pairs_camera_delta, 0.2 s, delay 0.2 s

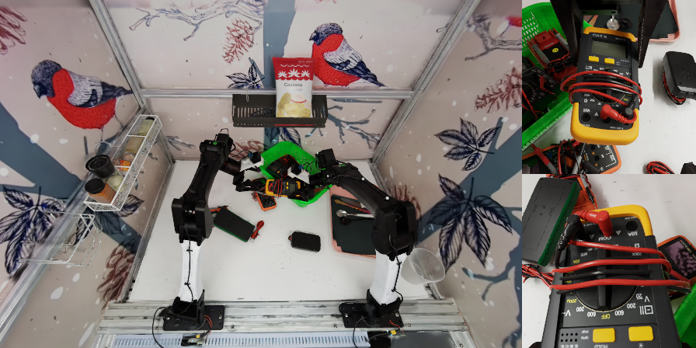R 125 63 879, -81 32 49, 11 -74 66, 71. L -15 21 841, 81 40 43, -5 77 -63, 88. Camera 887, 1 -64 -77

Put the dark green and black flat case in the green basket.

R: position x=+52 y=-73 z=+40 rotation rx=+0.9 ry=+10.2 rz=+16.3 grip=-41 | L: position x=-92 y=+73 z=+1 rotation rx=-0.1 ry=-8.9 rz=+15.4 grip=+1
